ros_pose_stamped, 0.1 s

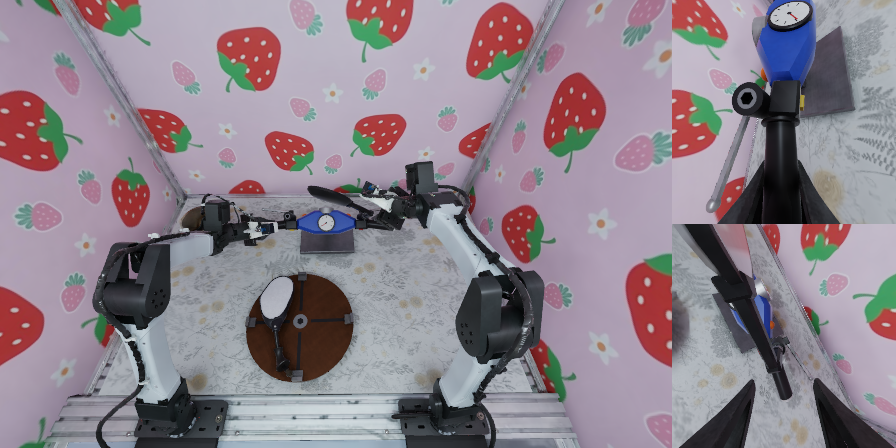R 479 -187 219, 58 42 -70, 80 -44 40, 60. L 514 156 102, 54 -70 -46, -72 -11 -68, 29. Camera -51 -57 802, 63 0 -77, -1 -100 0
right_pose: {position: {x: 0.4788, y: -0.1871, z: 0.2192}, orientation: {x: -0.753, y: -0.530, z: -0.390, w: 0.008}}
right_gripper: {position: 0.0598}
left_pose: {position: {x: 0.5143, y: 0.1556, z: 0.1019}, orientation: {x: 0.536, y: -0.666, z: 0.518, w: 0.010}}
left_gripper: {position: 0.0289}

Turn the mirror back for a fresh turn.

right_pose: {position: {x: 0.4656, y: -0.1832, z: 0.2350}, orientation: {x: -0.858, y: -0.332, z: -0.376, w: 0.108}}
right_gripper: {position: 0.0601}
left_pose: {position: {x: 0.5156, y: 0.1577, z: 0.1049}, orientation: {x: 0.543, y: -0.661, z: 0.518, w: -0.001}}
left_gripper: {position: 0.0000}
